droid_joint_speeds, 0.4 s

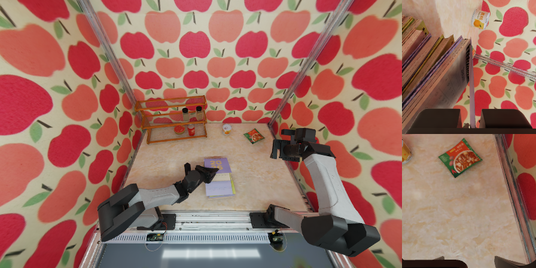R joints -16 71 73 -58 -3 -5, 267 -372 200, 55 -9 -83, -17 -98 0, 74. L joints -55 80 24 40 -12 -109, 225 -30 145, 70 -66 -28, 38 2 92, 1. Camera -58 62 799, 65 0 -76, -1 -100 -1

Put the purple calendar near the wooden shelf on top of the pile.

[0.00, 0.00, 0.00, 0.00, 0.00, 0.00, 0.00, -0.04, -0.16, -0.07, -0.11, -0.05, -0.02, 0.62]
